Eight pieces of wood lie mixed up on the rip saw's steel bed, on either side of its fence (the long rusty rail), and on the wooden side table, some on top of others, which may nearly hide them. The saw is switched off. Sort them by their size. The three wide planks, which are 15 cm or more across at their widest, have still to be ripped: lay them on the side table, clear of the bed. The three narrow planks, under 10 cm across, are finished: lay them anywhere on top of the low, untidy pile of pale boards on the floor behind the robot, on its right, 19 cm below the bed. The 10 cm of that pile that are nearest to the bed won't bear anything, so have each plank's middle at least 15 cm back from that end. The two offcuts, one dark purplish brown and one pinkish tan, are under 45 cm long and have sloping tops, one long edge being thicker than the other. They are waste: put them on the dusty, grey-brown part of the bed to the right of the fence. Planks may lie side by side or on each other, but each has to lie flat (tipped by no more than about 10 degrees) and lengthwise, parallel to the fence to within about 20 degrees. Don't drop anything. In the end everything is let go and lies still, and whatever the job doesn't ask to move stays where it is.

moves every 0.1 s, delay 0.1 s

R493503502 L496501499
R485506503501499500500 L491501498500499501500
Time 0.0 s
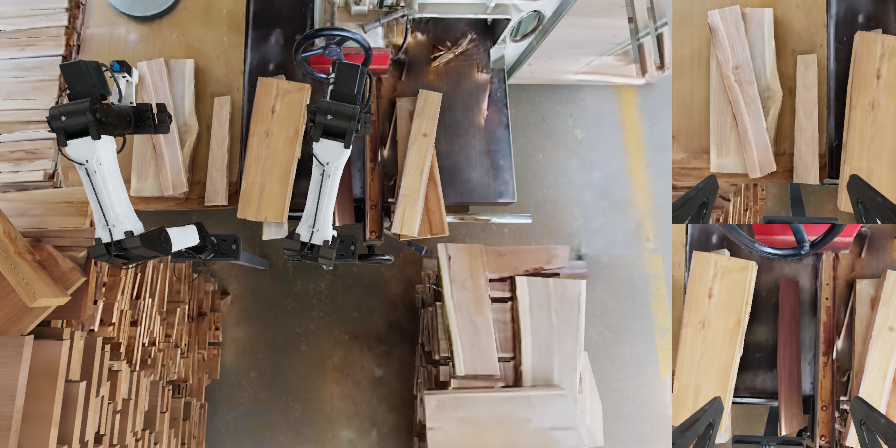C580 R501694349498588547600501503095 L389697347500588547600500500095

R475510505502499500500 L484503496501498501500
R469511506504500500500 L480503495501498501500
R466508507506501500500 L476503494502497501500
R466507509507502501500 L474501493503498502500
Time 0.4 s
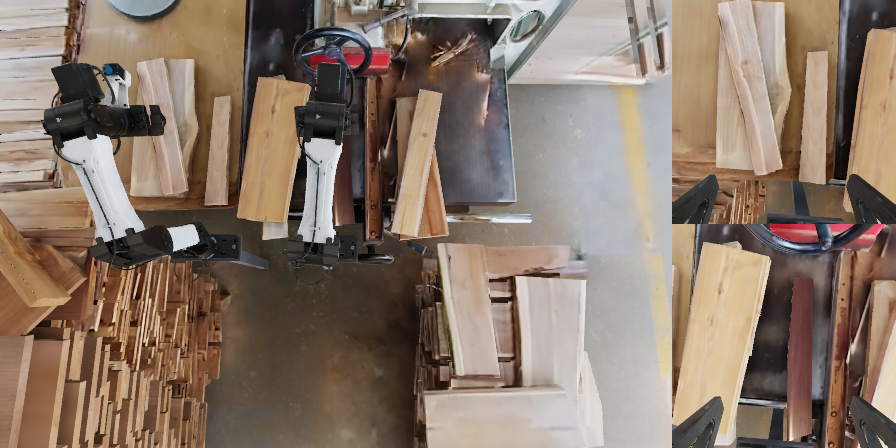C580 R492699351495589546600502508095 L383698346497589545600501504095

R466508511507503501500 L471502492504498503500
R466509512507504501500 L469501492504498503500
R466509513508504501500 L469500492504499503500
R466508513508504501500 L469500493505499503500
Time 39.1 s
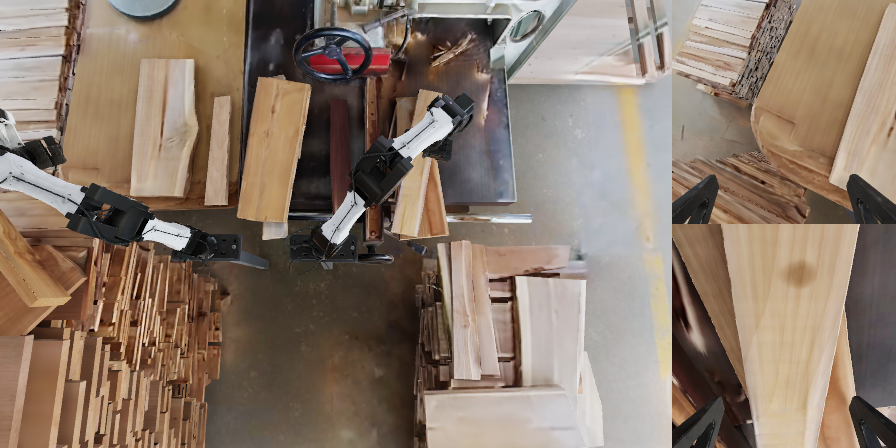C580 R565753349499600501598501479094 L314709330467581548592515536095

R500505498
R500511496
R499518495
R497522494
R497520495
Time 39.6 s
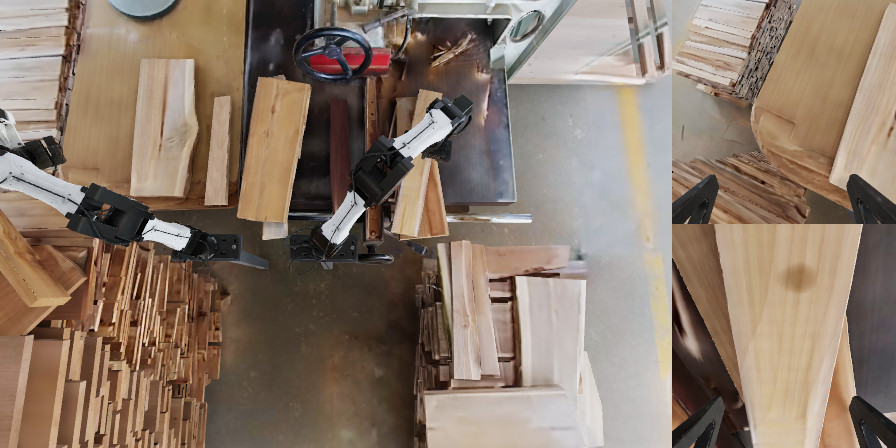C580 R565756349499600501598501479094 L314709330467581548592515536095

R499514497
R498514497
R498514496
R496517495
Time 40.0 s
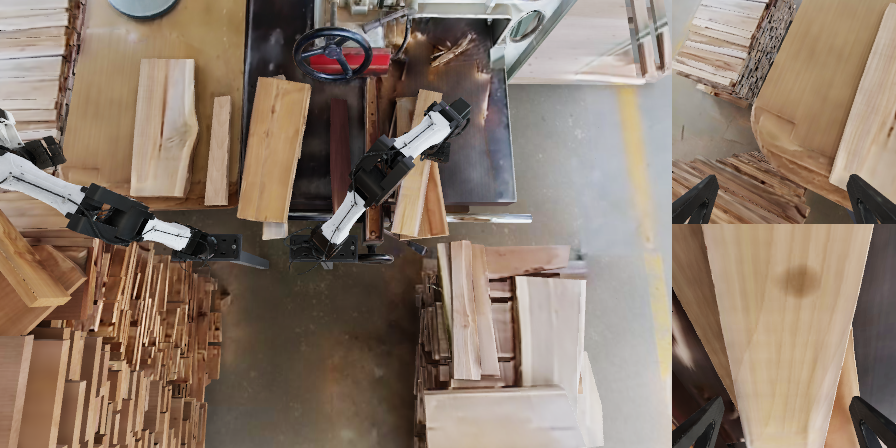C580 R566759349501600503598500479094 L314709330467581548592515536095

R496517494
R496518495
R496517494498501502500
R496515494498501502500
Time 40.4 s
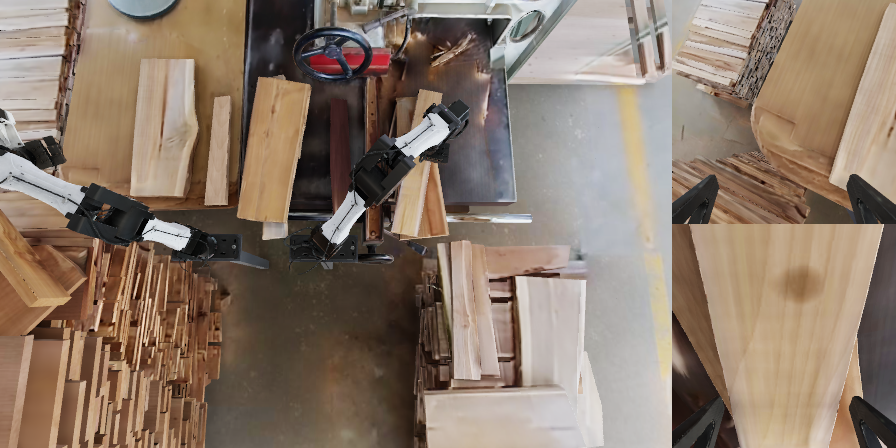C580 R566762349501600503598500480094 L314709330467581548592515536095

R495512494498501502500
R496510494498501502500
R495509494497501502500
R495509493497501502500
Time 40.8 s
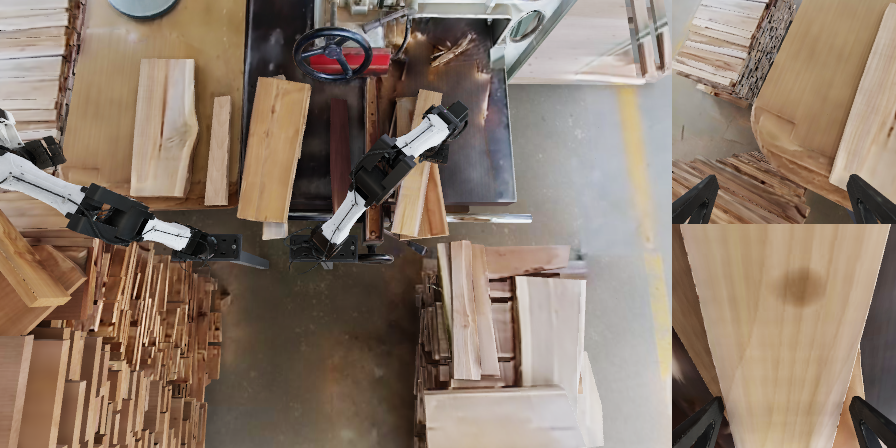C580 R566762350501600503598499480094 L314709330467581548592515536095

R495509493497501502500
R496508494497501502460
R497505496498501501460
R498502498499501501460
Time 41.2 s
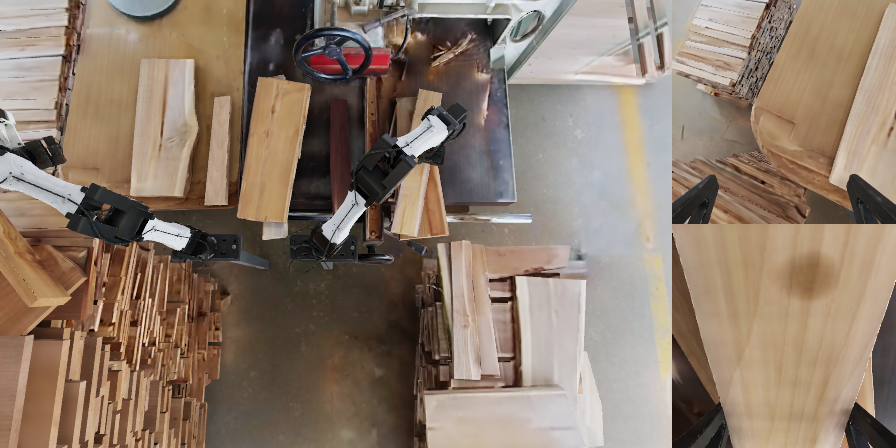C580 R565764349500600502598500480080 L314709330467581548592515536095

R498502498499501501460
R498502498499501501460
R498502498
R498502498
R498502498
R498502498
R498502498
R498502498
R498502498
R498502498
R499494497
R499486497
R499473495
R500460493
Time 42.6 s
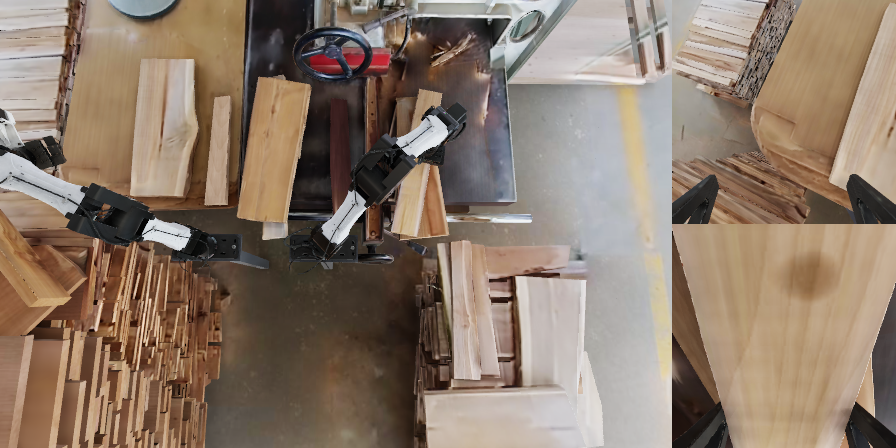C580 R565764348499600502598501479080 L314709330467581548592515536095

R504452488
R510446484501498498490
R517448478503496496490
R521448473505495494490
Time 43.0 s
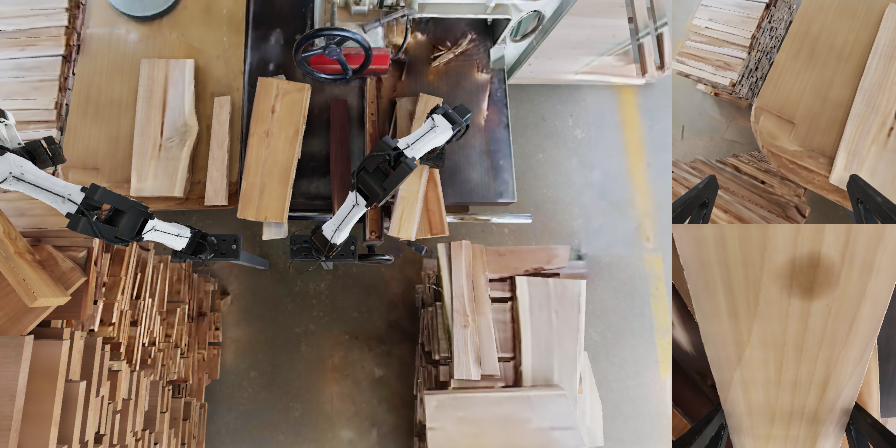C580 R564760343493600497597506476080 L314709330467581548592515536095

R522449469506493493490
R523446467507492491490
R523447465507490491490
R521452464506490491490
